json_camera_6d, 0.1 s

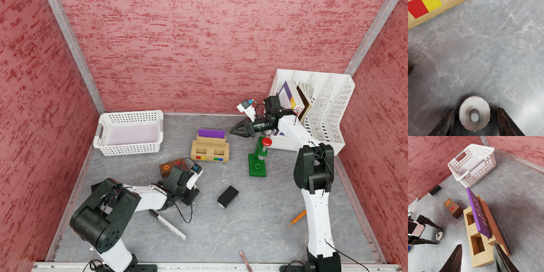R 128 -25 985, -92 18 36, 29 -33 90, 40. L -50 219 949, 37 13 92, 78 49 -38, 51. Camera 884, 2 -64 -77
{"right": {"position": [0.128, -0.025, 0.985], "rotation": [-0.279, -0.928, -0.247, 0.286, -0.326, 0.901], "gripper": 0.040}, "left": {"position": [-0.050, 0.219, 0.949], "rotation": [0.500, -0.862, -0.077, 0.784, 0.489, -0.382], "gripper": 0.051}}

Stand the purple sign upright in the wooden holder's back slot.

{"right": {"position": [0.122, -0.021, 0.990], "rotation": [-0.331, -0.877, -0.349, 0.258, -0.440, 0.860], "gripper": 0.040}, "left": {"position": [-0.058, 0.216, 0.930], "rotation": [0.490, -0.865, -0.105, 0.784, 0.490, -0.381], "gripper": 0.052}}
